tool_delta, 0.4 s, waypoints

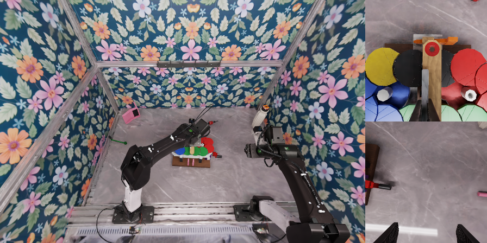R 362 688 376, -4 86 51, 100 1 5, 65. L 49 730 460, 3 87 49, 100 0 -6, 7. Camera 883, 0 77 64, 100 0 0

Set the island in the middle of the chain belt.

R500500500500500500499 L498497502502500500493
